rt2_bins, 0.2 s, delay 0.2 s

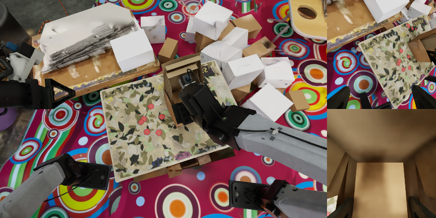R 274 -36 75, 55 28 -79, 47 -88 2, 79. L 211 320 213, 45 -40 -80, -10 -91 40, 91. Camera 52 12 613, 34 5 -94, 11 -99 -2

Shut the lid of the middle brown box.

0 129 128 132 129 127 128 32 128 128 128 128 128 128 0
